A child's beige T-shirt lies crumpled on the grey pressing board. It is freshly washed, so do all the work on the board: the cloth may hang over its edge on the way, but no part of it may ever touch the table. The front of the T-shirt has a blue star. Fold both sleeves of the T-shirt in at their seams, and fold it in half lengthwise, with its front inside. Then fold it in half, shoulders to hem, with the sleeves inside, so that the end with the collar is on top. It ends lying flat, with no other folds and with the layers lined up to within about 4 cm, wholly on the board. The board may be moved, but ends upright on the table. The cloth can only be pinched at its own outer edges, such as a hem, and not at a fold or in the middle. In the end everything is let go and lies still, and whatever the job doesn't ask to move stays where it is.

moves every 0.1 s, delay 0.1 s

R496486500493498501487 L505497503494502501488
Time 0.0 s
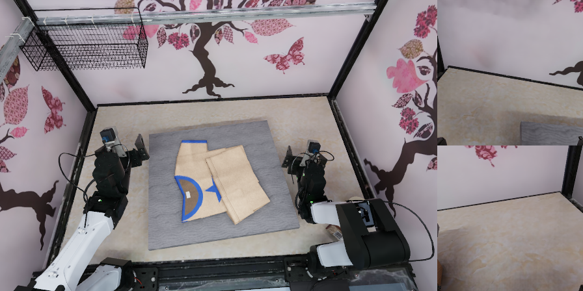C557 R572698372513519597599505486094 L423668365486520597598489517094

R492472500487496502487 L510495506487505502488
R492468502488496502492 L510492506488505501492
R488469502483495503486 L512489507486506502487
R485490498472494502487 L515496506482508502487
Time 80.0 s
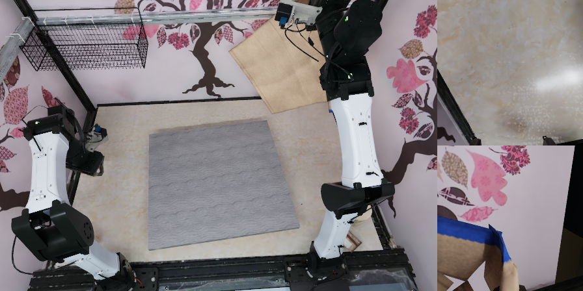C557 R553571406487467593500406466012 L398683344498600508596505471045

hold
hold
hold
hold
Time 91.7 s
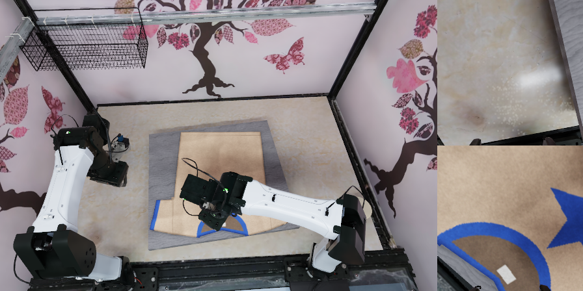C557 R497690312488598515557495582044 L420685334500600504597501477045

R547500504495517499500 L518505484498494501500
R548501504495517499500 L517506484498494501500
R545502503495516498500 L515506486498494501500
R546503503495516498500 L516507487499495501500
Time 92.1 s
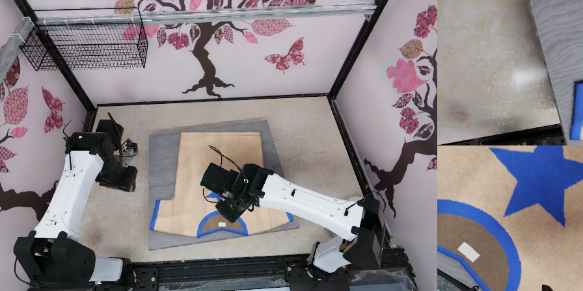C557 R510690316491599513572497570044 L427686330500600502598501479045

R546505502494516498500 L517509487499494501500
R545507502494515498500 L516509488500495501500
R545507502495516498500 L516510490500494500500
R545508501495516498500 L516511491501494500500
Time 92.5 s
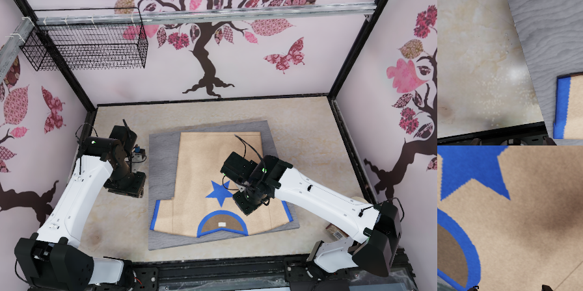C557 R522691320494599510583499556044 L432689326499600499598500481045

R543509500495515498500 L516512491501494500500
R544510500494515498500 L517513491501495500500
R544511500494515499500 L518514492501495500500
R542512500494514499500 L517513493501495499500
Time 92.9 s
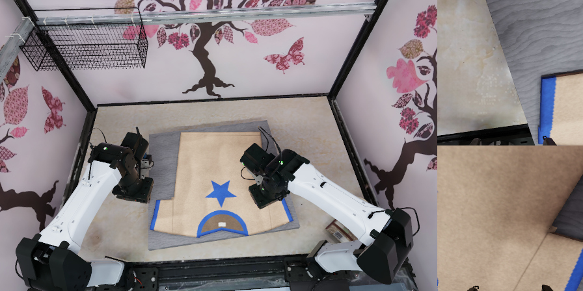C557 R535694324498600506592500538044 L438693322499600498599501484045

R538512498495511499500 L515514493501495499500
R530512496496508499500 L512513495501495499500
R525511495496506499500 L511512495501495499500
R520510496497505499500 L510510497501496499500
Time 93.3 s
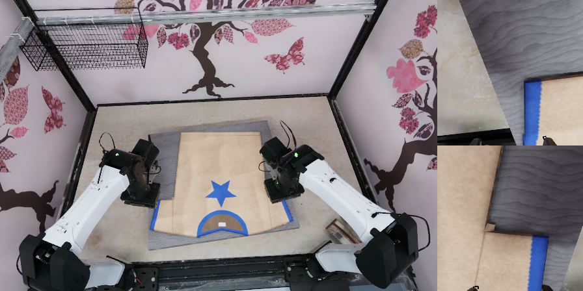C557 R546697326500600501597500524044 L441698320498600497599501486045

R515507496498503500500 L508507498501496499500
R510509495 L505508498501497499500
R506510495 L503509498
R504512495 L502510498
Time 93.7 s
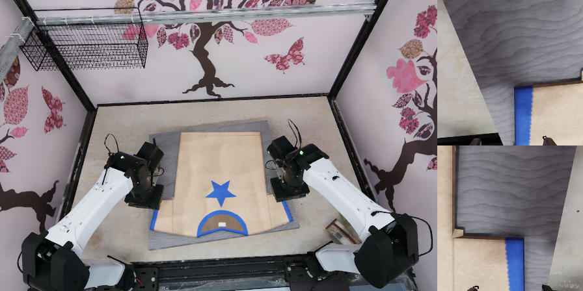C557 R549699326501600499598500519044 L443700320499600497599501489045

R503512495 L503509499
R503511496 L503509500
R503511496 L503510499
R503508496 L502507499
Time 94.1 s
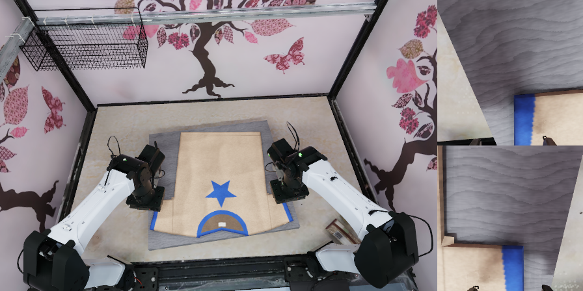C557 R549702326500600499598500520044 L443703320499600497599501489045

R503506496 L502504499
R503503495 L502502499
R503503495 L502501499
R503503494 L502501498
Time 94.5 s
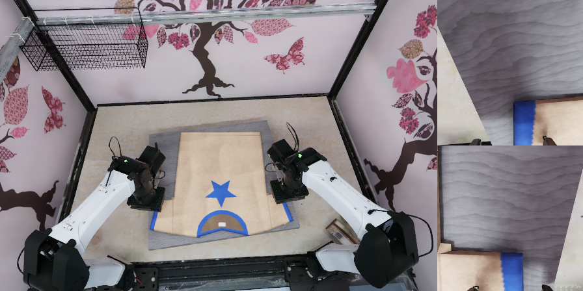C557 R549703327500600500598500520044 L443704320499600498599501489045

R503503494 L501500498
R502502495
R501500497
hold
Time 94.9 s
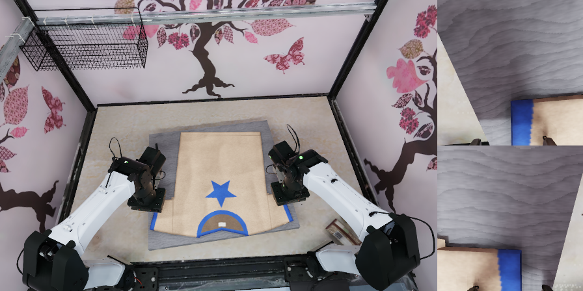C557 R550704325500600500598500521044 L444704320499600498599501490045

hold
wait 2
R502500501 L502501500500499500500
R503499501 L505501499500498500500
R503499501500500500485 L504501499500498500486
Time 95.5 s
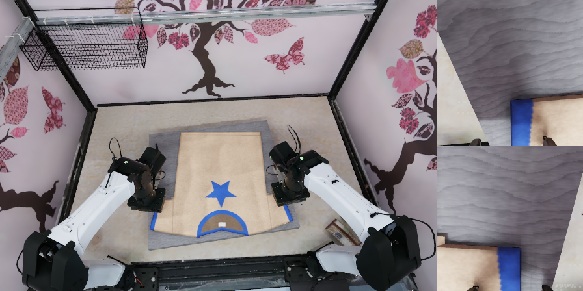C557 R550704325500600500598500521044 L444704319499600498600501490045

R501499500500500500485 L503500500500498500486
R500499500500500500475 L500500501500498500475
R500499500500500500483 L500500501500499500483
R500499500500500500475 L500500501500500500475
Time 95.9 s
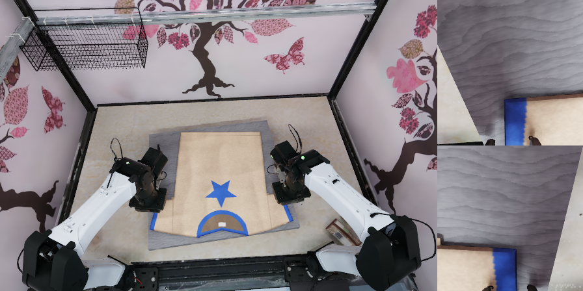C557 R551704326500600500598500521017 L445704319499600498600501491016

R500499500500500500483 L500500501500500500484
R498483500497500502489 L501487501497499495489
R496467499493501505489 L503475501494499489489
R492455500493503511489 L506466501492499483489
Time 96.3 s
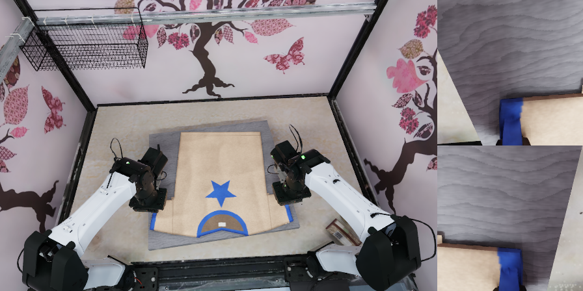C557 R550700326498600499598502520012 L445702319503600497600497493012

R489454498493505516490 L507465500491499480490
R484460492494507518490 L510467495491499479490
R478462491496509519490 L513467493492498479490
R468463492497511515490 L521464494495496483490
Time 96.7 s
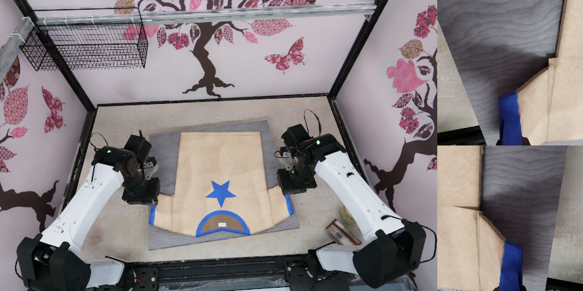C557 R547687327482598497597519514012 L447692321523597494597477499012

R463462494498513511490 L526463495498493488490
R471472496498511506490 L525469496500493494490
R482485497497508503490 L520478496500494498490
R494497498496506501490 L513485497500494501490
